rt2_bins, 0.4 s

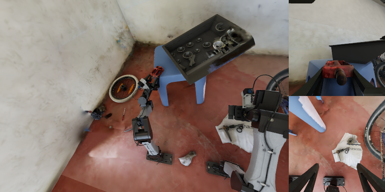R 276 -249 323, 49 2 -87, 0 -100 -2, 92. L 472 214 418, 68 -47 56, -58 -82 1, 61. Camera -15 -5 998, 46 37 -81, 18 -93 -32

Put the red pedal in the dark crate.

0 128 128 128 128 128 128 0 122 128 146 130 128 128 103
